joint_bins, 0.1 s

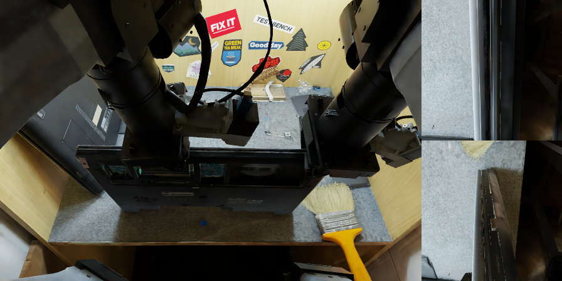R joints -7 62 72 -93 -7 85, 158 -148 210, 14 11 -98, -99 2 -14, 27. L joints -29 67 78 -89 8 62, 160 37 225, 11 -21 -97, -99 2 -12, 26. Camera -80 -2 550, 64 -1 -77, -1 -100 1

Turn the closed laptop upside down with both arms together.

127 127 127 129 127 128 0 128 127 126 129 127 128 0
